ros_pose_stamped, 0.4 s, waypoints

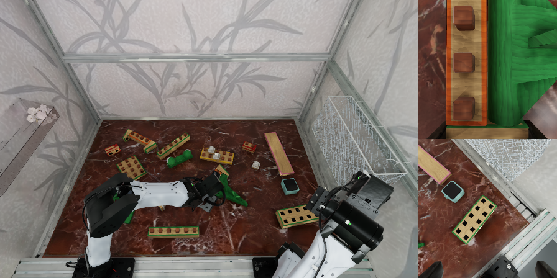R 98 -394 301, 45 -37 -81, -65 -76 -1, 82. L 261 -38 30, 43 -15 -89, -53 -84 -12, 63. Camera -130 -57 876, 64 0 -77, 0 -100 -1
right_pose: {position: {x: 0.0978, y: -0.3944, z: 0.3009}, orientation: {x: 0.892, y: -0.330, z: 0.290, w: 0.102}}
right_gripper: {position: 0.0816}
left_pose: {position: {x: 0.2612, y: -0.0385, z: 0.0295}, orientation: {x: 0.929, y: -0.286, z: 0.235, w: 0.007}}
left_gripper: {position: 0.0629}

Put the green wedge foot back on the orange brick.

right_gripper: {position: 0.0817}
left_pose: {position: {x: 0.2454, y: -0.0920, z: 0.0347}, orientation: {x: 0.944, y: -0.207, z: 0.253, w: 0.045}}
left_gripper: {position: 0.0212}
